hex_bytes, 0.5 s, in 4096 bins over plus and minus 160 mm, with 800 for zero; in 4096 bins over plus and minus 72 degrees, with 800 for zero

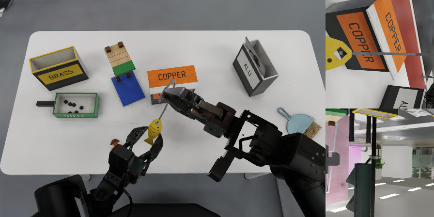R 17 545 254, -87 -1 50, 0 -100 -1, 35. L -25 703 199, 44 44 78, 87 0 -49, 39. Camera 848, 1 93 37, 100 -1 0

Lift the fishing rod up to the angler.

7E47F57F78047F97FEC077E680E865800800800B99
